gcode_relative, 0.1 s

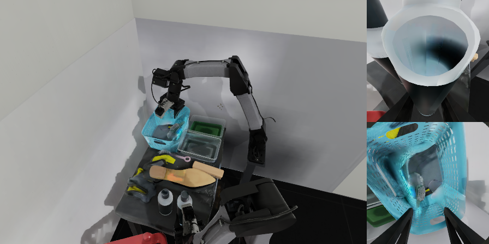R 441 -228 126, 17 5 -98, 95 -28 15, 62. L 242 199 51, 47 -83 -29, -87 -50 1, 47. Camera 156 517 821, 20 -70 -69, -96 -28 0

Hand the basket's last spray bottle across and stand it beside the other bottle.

T1 G91 G1 X-0.3 Y0.0 Z-0.3 A0.0 B0.0 C0.0 S62.3
T2 G91 G1 X-0.4 Y-0.5 Z0.1 A0.0 B0.0 C0.0 S4.0
